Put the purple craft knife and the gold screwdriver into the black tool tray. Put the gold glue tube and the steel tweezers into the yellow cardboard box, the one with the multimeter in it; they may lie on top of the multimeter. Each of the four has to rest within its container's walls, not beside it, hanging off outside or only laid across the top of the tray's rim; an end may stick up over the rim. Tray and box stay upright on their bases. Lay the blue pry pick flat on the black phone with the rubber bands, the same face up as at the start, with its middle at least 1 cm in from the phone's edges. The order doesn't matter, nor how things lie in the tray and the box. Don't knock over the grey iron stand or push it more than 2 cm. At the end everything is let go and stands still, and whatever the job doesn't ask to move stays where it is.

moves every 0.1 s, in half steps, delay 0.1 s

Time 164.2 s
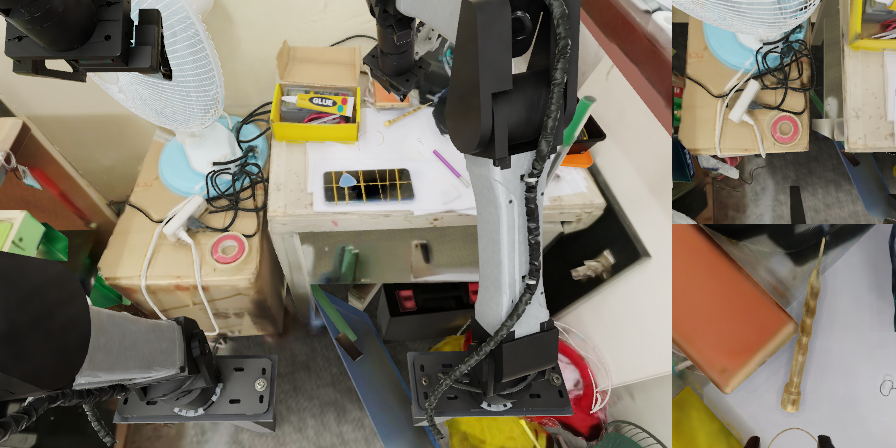C559 R536618392517594531565513425027 L445565337500589545600500500094

R521562513506532500500
R515544511506520498500
R515522509505514496500
R513506510505510496500
R515504509505508496500
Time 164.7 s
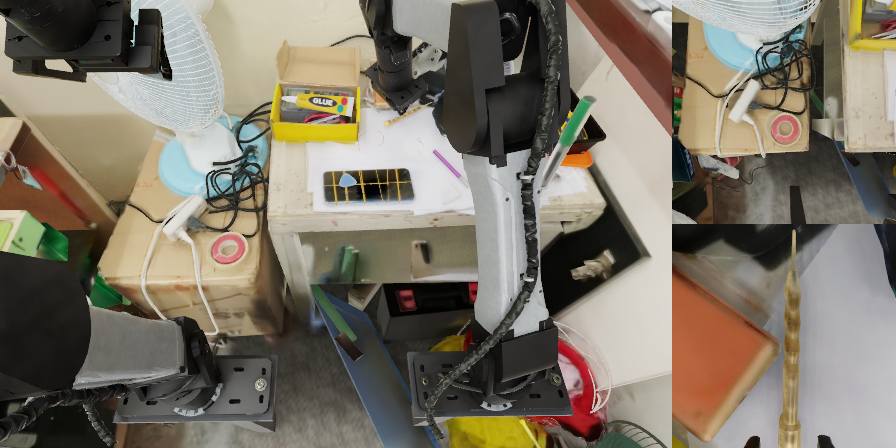C559 R537625393519593530557514419027 L445565337500589545600500500094

R514504507502508495500
R513506505502508495500
R514506503500508496500
R514506503500506496500
R514506503500506496500
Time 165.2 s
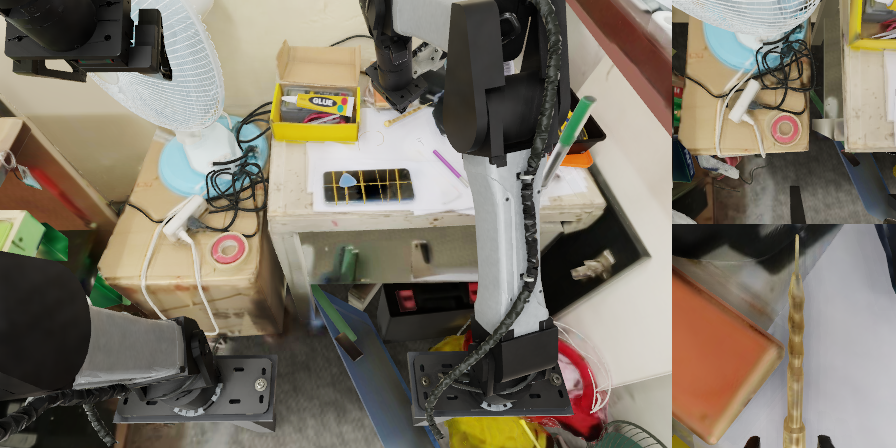C559 R537625393519593531556515419027 L445565337500589545600500500094

R514506503500506496500
R514506503500506496500
R512506504500506496500
R514506503500506496500
R512506504500506496500
R512504504500506496500
R510504503500506496500
R510504503
R510502503
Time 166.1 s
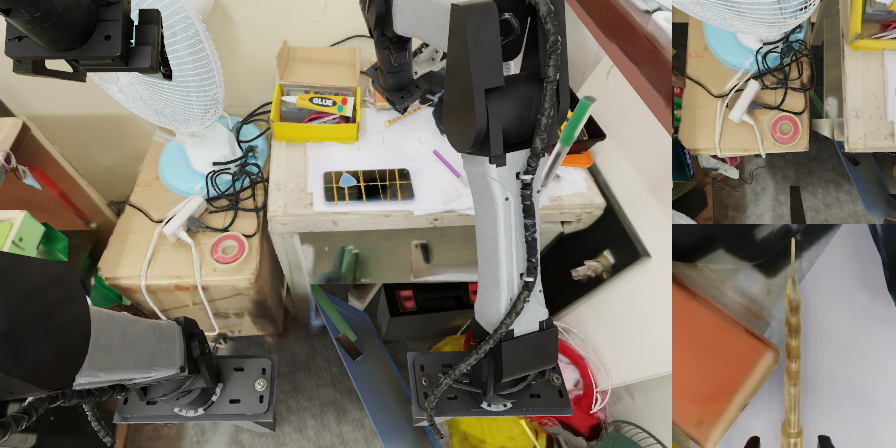C559 R537626393520593530555515418027 L445565337500589545600500500094

R508502503
R508502503
R508502503
R508502503
R508502503
R508500503
R505498502
R504496500
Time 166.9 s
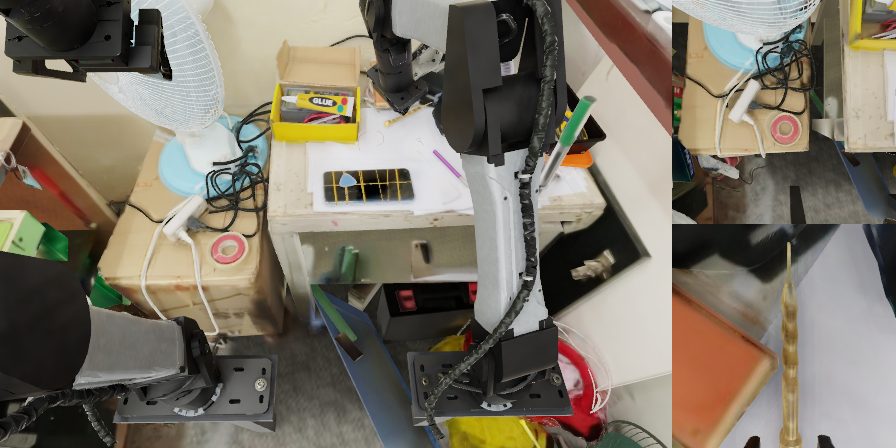C559 R538626393522593530554514417027 L445565337500589545600500500094

hold
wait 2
R496520506502496504500
R493540514503492507500
R494556507499492507500
R494566496493492505500
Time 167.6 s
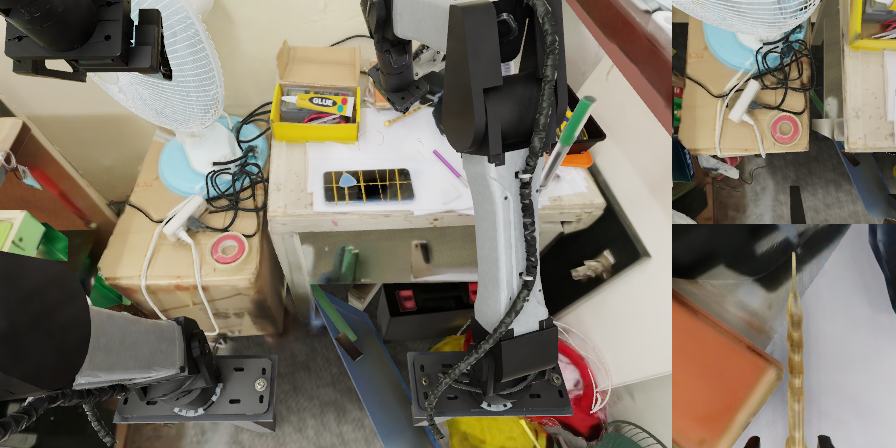C559 R539629395522592532554516417027 L445565337500589545600500500094

R491570489488492503500
R489572485486492503500
R489552489489492505500
R489544489491492504500
R488528492495494504479
